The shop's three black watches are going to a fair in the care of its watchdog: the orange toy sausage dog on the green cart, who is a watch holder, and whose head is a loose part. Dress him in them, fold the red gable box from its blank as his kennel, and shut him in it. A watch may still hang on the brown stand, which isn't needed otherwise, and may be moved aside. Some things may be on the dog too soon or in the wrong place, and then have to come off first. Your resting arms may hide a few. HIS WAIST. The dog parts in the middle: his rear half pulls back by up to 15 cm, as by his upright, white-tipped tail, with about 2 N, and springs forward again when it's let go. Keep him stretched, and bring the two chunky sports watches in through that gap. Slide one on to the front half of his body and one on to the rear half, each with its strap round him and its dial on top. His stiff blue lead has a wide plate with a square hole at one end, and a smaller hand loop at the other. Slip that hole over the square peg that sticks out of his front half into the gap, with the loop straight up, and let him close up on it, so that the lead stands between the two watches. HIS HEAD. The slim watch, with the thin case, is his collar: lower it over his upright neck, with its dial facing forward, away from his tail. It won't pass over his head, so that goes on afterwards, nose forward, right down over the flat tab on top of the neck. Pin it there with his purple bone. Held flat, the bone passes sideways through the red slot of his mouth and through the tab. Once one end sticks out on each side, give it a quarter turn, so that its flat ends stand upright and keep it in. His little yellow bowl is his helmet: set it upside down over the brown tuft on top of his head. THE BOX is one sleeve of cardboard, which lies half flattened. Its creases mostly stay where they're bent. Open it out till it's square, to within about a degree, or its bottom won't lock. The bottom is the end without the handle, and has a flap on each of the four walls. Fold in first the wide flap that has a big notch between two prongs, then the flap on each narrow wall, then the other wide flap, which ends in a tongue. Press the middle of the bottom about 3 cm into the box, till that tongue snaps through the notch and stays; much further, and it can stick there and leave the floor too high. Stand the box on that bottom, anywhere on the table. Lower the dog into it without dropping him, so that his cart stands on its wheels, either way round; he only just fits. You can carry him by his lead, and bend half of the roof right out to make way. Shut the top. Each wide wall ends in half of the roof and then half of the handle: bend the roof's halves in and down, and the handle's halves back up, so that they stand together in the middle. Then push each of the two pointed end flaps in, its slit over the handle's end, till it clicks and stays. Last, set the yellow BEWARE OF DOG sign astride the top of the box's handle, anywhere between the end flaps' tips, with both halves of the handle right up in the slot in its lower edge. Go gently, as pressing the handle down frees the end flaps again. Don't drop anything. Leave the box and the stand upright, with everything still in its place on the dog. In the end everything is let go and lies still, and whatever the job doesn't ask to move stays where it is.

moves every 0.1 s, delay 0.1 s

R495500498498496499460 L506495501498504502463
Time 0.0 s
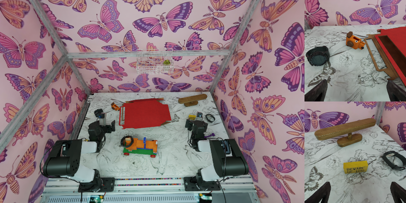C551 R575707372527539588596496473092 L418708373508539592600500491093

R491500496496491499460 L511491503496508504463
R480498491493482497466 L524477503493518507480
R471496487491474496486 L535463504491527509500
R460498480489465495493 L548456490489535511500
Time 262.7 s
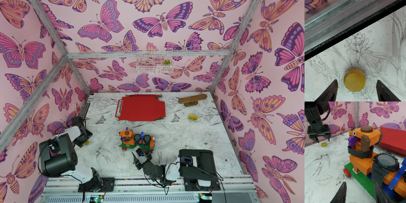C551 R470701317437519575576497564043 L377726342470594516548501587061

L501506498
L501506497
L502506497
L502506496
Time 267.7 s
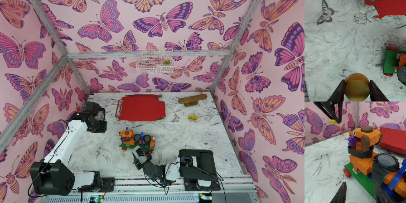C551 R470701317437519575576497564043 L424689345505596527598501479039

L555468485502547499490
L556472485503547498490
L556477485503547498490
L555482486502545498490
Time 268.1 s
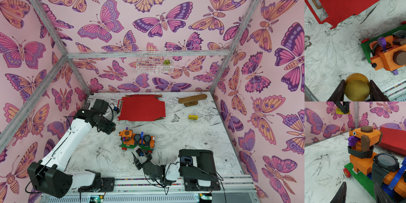C551 R470701317437519575576497564043 L441681341518596524577502436039

L553483487502543497490
L545489490503536497490
L537494490503530496490
L523502493502519497490
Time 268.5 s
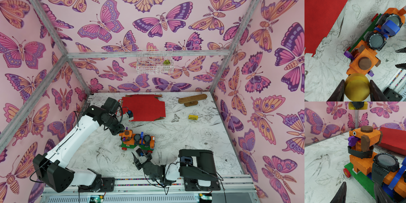C551 R470701317437519575576497564043 L455680338526595516547502412039

L515507497502511496490
L509505499502506497490
L507502499501504497490
L507496500502502497490
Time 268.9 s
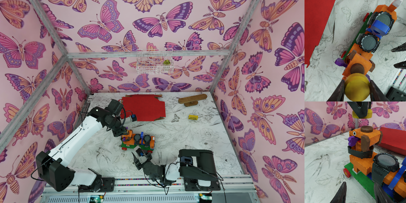C551 R470701317437519575576497564043 L457683338527595514540502408039

L507495499501502497490
L507495498501502497490
L506495498501501497490
L506496498500501497490
L506496498500501497490
L506496498500502497490
L506496497500502497490
L506496497500502497490
L506496497500501497490
L506496498500501497490
L506496498500501497490
L506496497500501497490
L506496497500501497490
L505496498500501497490
L505496498500501497490
L506496497500502497490
L506496497500502497490
L506496497500502497490
L506496497500501497490
L506496497500501497490
L506496497500501497490
L506496497500501497490
L507501499500501497490
L508511501498501497490
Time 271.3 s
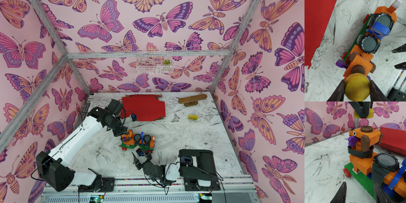C551 R470701317437519575576497564043 L457682338528595515539503408039

L509517502497501497490
L509513502497501497490
L508504501499501497490
L506498500
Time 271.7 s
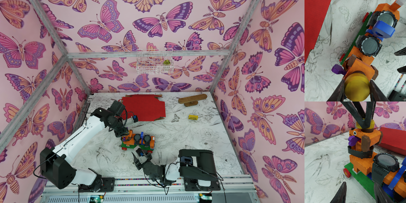C551 R470701317437519575576497564043 L458687339528595512539500408039

L505498498
L505498498
L505498498
L505498498
L505498498
L505498498
L504498498
L503498499
L502498499
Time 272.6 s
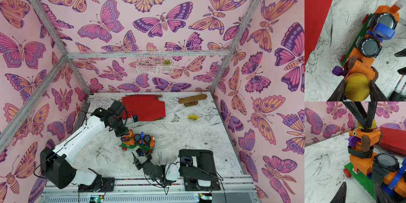C551 R470701317437519575576497564043 L459687339529595512538500408039

L502498499
L502498499
L502498499
L501498499
L501499499
L501498500
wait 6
L501502500
L501504500
L501507500
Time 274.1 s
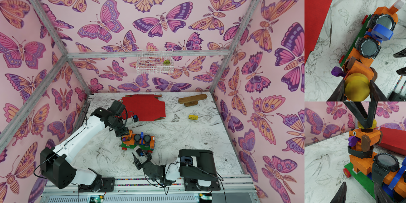C551 R470701317437519575576497564043 L459687339530595512539499408039

L501510499500499500490
L500509499
L500505499
L500502500
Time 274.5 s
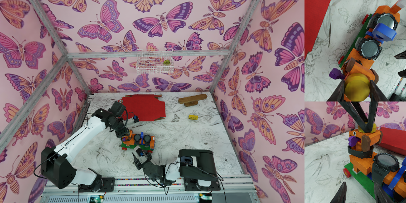C551 R470701317437519575576497564043 L460689339530595512539499408039

L500502499
L500502499
L500502499
L500502499
L500502499
L500502499
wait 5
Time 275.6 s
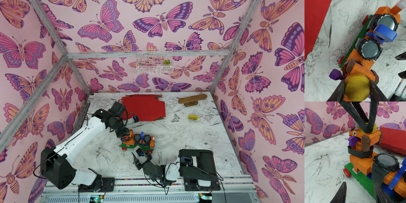C551 R470701317437519575576497564043 L460689339530594513540499408039

hold
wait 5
R500500500500500500481 L499501499500500500518
R500500500500500500481 L499501499500500500518
R500500500500500500489 L499501499500500500516
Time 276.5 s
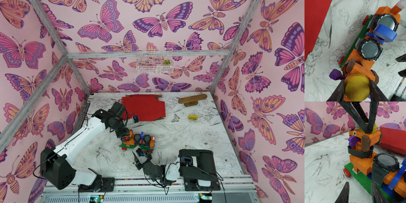C551 R470701317437519575576497564024 L460690339530594513539500408054

hold
L498498501
L498498501
R500493504498501501500 L496490499
R501485509496501502500 L494483498
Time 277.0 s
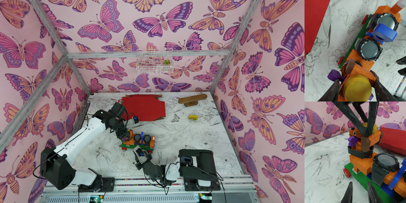C551 R470702317437519575576497564024 L460690338530594512539500408055

R503467519491501504500 L489471499500498498500
R503449527488501508500 L486459501501497495500
R513442538480502511500 L486464515504492484500
R522449542473502510500 L487474525506487475500
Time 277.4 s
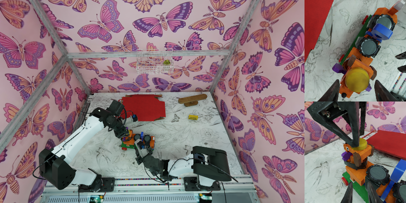C551 R472686326438519576578510562024 L457683340533593514543498410055

R532474542465502509500 L488484538509485468500
R537495539459501510500 L491487549513485464500
R537516530455501512500 L490482563519487461500
R536524524453502515500 L486475572524488460500
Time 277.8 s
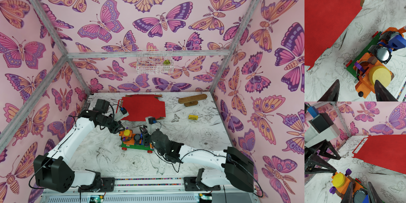C551 R485674345441532574580539546024 L450685351554579527559487421055

R533519516454503519500 L478469578529491461500
R532509513456505523500 L471470580532494462500
R532500510459507526500 L462476576534498465500
R532495508460508528500 L455478570537502469500
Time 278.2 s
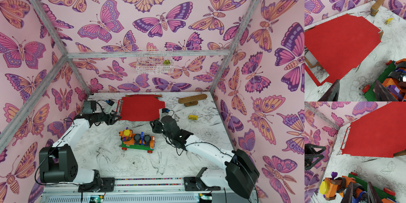C551 R499681354441551563573567514024 L440685373572548551566480427055

R530497508461509529500 L455487557537507475500
R528500510462509529500 L458493544538510481500
R525513516463509530500 L469499526534512489500
R524527523463509530500 L476502513530512494500
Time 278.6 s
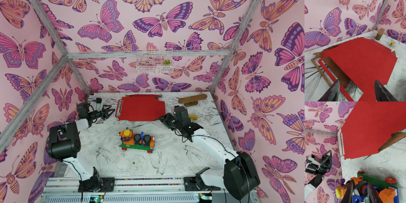C551 R512682361436554554551583477024 L426692390580515558560481423055

R520541524468508528500 L483499505525511498500
R515543524475507526500 L487496502521508500500
R508536519483504522500 L491488502517506502500
R506531516488503518500 L492484503514503503500
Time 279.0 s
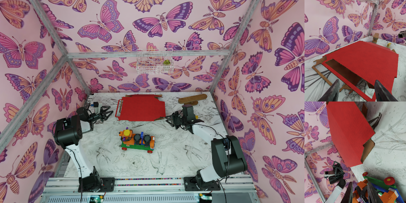C551 R521700370430556544527579444024 L423697390585503553553490416055

R504518513493502514500 L492485504510501503500
R503511511497501512500 L491489505507500502500
R501503506499500508500 L490491506505499502500
R500499502500499506500 L490492506505499502500
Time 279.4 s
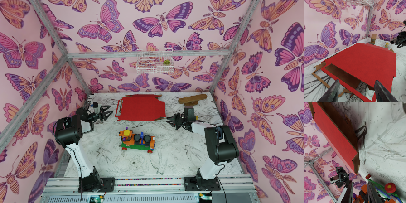C551 R523707374426551543517577438024 L424695390586501551551494414055

R499497499500499504500 L490494506504498502500
R499499498500499503500 L490494506504498502500
R500500498 L490494506504498502500
R500501497 L490494506504498502500
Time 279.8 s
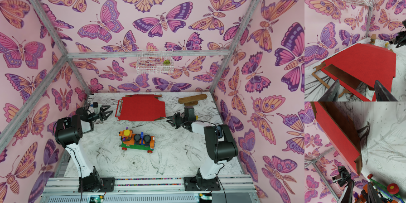C551 R522706374425549544515578439024 L424695390586501550550495414055

R500501497 L490494506504498502500
R500501497 L491495506503498501500
R500501497 L494496505503499501500
R500501497 L494496505503499501500
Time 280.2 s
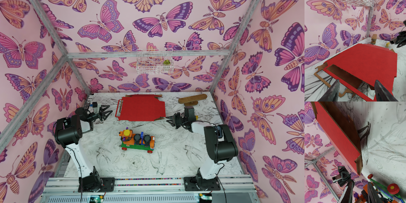C551 R522706374425549544515578439024 L423694390586501551551496414055

R501501498 L494496505503499501500
L494496504
L494497504
L494497504
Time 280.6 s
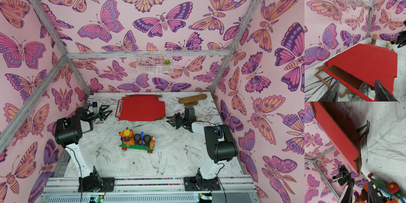C551 R522706374424548543515578439024 L423694390586501551551497414055

L494497504
L494497504
L494497504
L495498503
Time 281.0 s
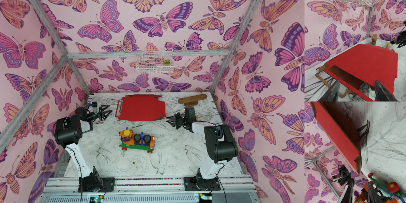C551 R523706374424548543514578439024 L422693391586501551551498414055

L497500502
L499502501
L500502501
L500502501
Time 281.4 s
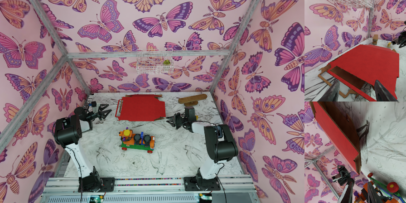C551 R523706374424548543514578439024 L421693391585500552552499415055

hold
hold
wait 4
R494505503
R489510507
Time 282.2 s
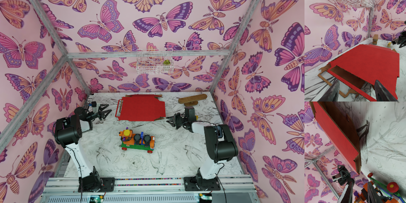C551 R523706374424548543514578439024 L421693391585500552552499415055

R489509507
R488506509
R487501511
R489498512503501500500
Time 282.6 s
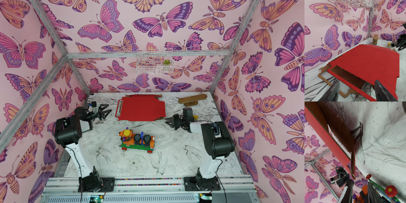C551 R520711374423549541514576437024 L421693391585500552552499415055

R490498513503501499500
R491496513503501499500
R490496513503501499500
R492496510503501499500
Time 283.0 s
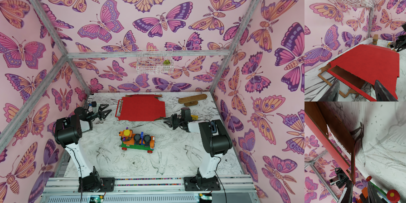C551 R518713376423549541515576437024 L421693391585500552552499415055

R492498510
R492498510502502500500
R490499511
R492497510
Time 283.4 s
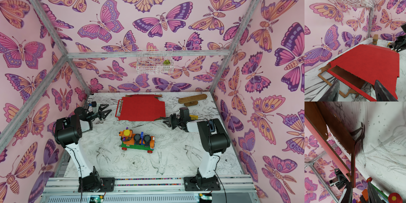C551 R516714377423549541514576436024 L421693391585500552552499415055

R494495510503501499500
R496493509503501499500
R496493508503501499500
R496495507
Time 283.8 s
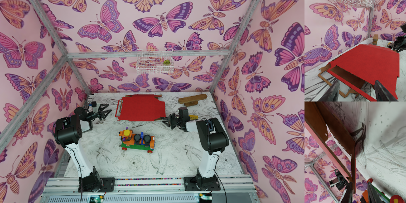C551 R515714378423549541514576437024 L421693391585500552552499415055

R497495506
R497495506
R496495506
R497495506
R497495506
R497495506
R496496506
R494497507
R494498507
R496498506
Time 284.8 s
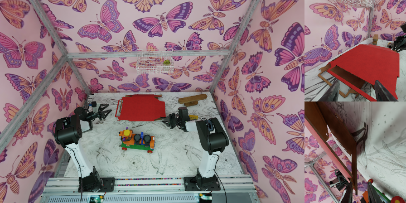C551 R514714378423549542515577437024 L421693391585500552552499415055

R497497505
R498496505
R498496505
R498496505
R497496504
R498496505
R498497504
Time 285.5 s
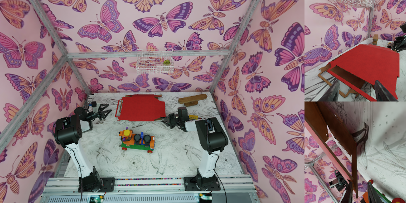C551 R514714379424549542515577438023 L421693391585500552552499415055

R498497503
R498498503
R498498502
R498498502501500500476
R498498502501500500476
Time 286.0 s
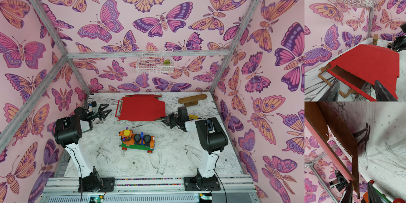C551 R514714379424549542514577438007 L421693391585500552552499415055

R499498502501500500492
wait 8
R501500501
R504500501500499500498
R506500501500498500498
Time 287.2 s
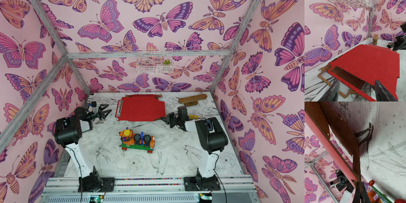C551 R514713380423548543514578439002 L421693391585500552552499415055

R509501501500496500498
R511501501500495500498
R514501501500493500498
R516501500500493500498
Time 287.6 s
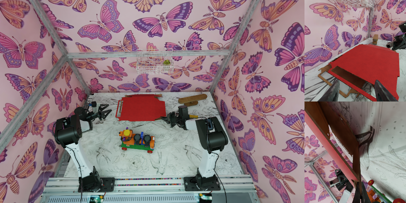C551 R516713381422548541516577439002 L421693391585500552552499415055

R516501499500492501498
R516501497500492501498
R515501497499492502498
R515501496498493503498
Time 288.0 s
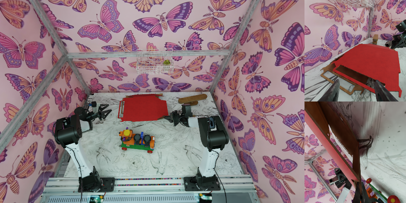C551 R521713383421548537519578440002 L421693391585500552552499415055

R513500496495494504498
R512499496493495505498
R510498496490496505498
R508499495487498506498
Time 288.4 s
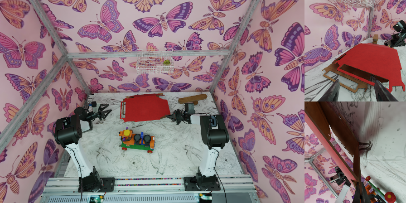C551 R525712385419547534520577439002 L421693391585500552552499415055

R505501493488498505498
R503501492485500505498
R502501492481502505498
R501499494477504506498
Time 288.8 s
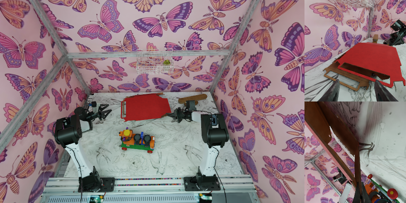C551 R526711386418548531518573434002 L421693391585500552552499415055

R500498495474506506498
R500501493478505505498
R501504490482503504498
R501507488486502504498
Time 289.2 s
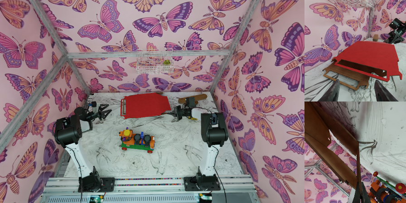C551 R526708388418549528514565425002 L421693391585500552552499415055

R501508487488501503498
R501508488489501503498
R501508488490501503498
R501507488490501503498
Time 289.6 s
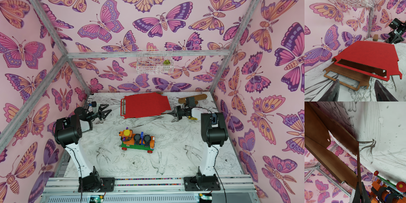C551 R526709388418550528513564424002 L421693391585500552552499415055

R501507488490501503498
R501507489489501503498
R501507489488501503498
R500505490486502503498
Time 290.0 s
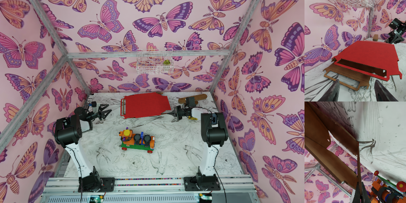C551 R526709388418550527513563423002 L421693391585500552552499415055

R500504492484503503498
R499503493480505503498
R499503494478506503498
R499502496475507502498
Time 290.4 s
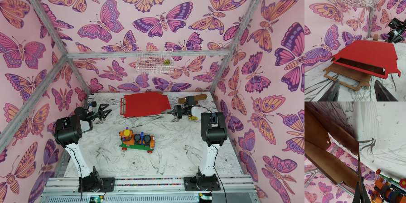C551 R526707389418551525510556418002 L421693391585500552552499415055

R499502497473508501498
R498503498471508500498
R498505496469509499498
R499507496468509498498
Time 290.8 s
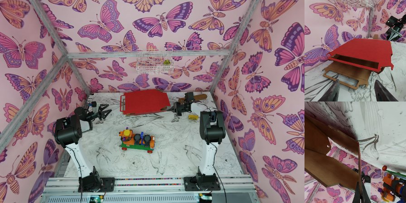C551 R525705393419554522504542409002 L421693391585500552552499415055

R500508495467509497498
R500509495468508496498
R501510493469508495498
R502512489474506496498
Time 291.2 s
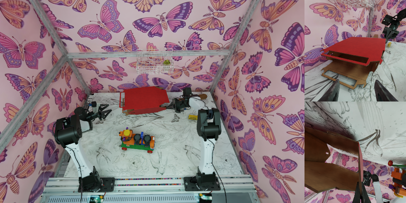C551 R523703397420559515499524403002 L421693391585500552552499415055

R503512488475505496498
R503512489476505495498
R504512489478504495498
R503513489479503495498
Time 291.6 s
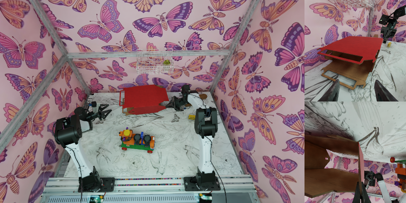C551 R523703399422562510497512401002 L421693391585500552552499415055

R503512488479503495498
R504513488480503496498
R504512486481503496498
R504512484484502497498
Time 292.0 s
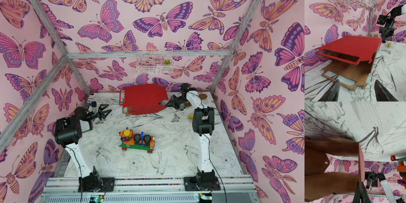C551 R523703401423563506497505400002 L421693391585500552552499415055

R504511484485502497498
R504512483486502497498
R504511485487502497498
R504511485488502497498
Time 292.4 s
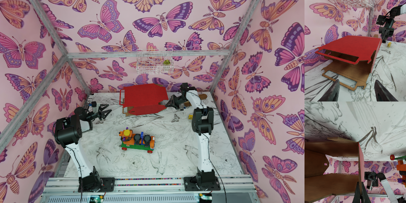C551 R523703400423564504497502400002 L421693391585500552552499415055

R504511486488502497498
R504511486489502498498
R504511486489502498498
R504511486489502498498 L504505506500501500478
